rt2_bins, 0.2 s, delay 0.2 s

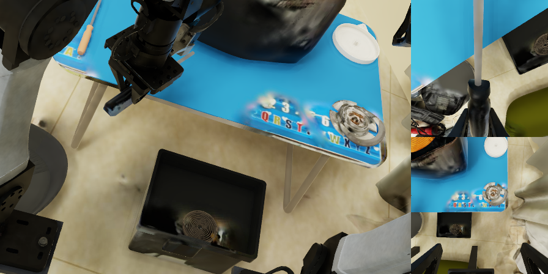R 276 -274 580, 45 0 -89, -1 -100 0, 95. L 256 85 339, 5 3 -100, -55 -83 -5, 25. Camera -297 109 988, 61 -18 -77, 12 -94 31

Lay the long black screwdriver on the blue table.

0 128 128 128 128 128 128 0 159 142 129 124 132 161 255
